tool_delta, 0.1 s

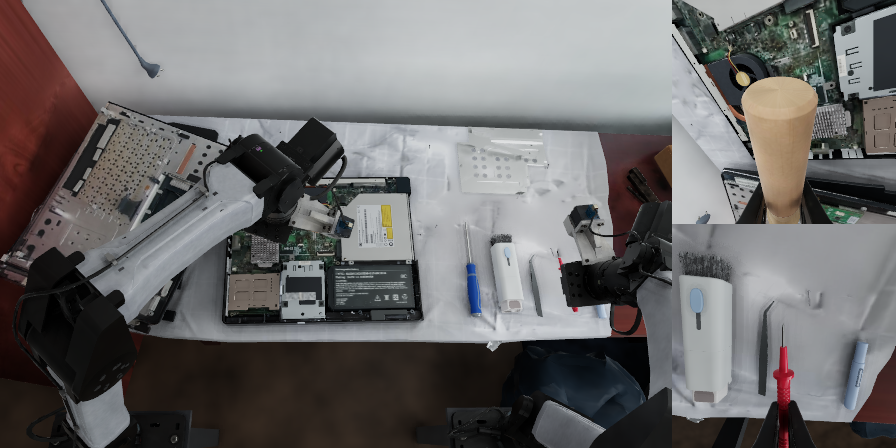R 410 772 227, -2 97 24, 99 0 11, 8. L -71 726 326, -9 96 28, -29 24 -92, 24. Camera 852, 3 92 39, 100 -4 0

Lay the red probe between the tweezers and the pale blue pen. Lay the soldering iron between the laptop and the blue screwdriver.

R493526531499502508493 L548493496505508521496
